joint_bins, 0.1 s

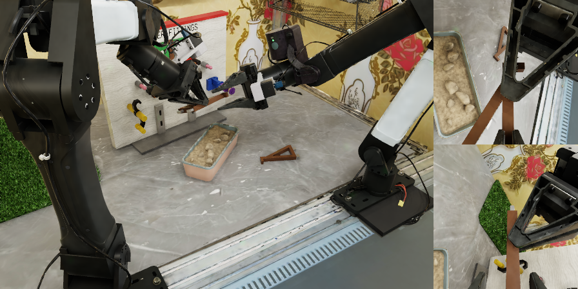R joints 24 75 34 20 -56 -84, 239 -34 203, 11 97 -21, 42 14 90, 36. L joints -36 90 78 -53 39 18, 235 15 214, -9 -71 -70, -85 -31 42, 9. Camera -355 291 545, 73 -39 -56, -47 -88 0

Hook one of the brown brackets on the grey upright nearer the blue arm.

130 130 128 132 130 130 102 128 128 128 128 128 128 0
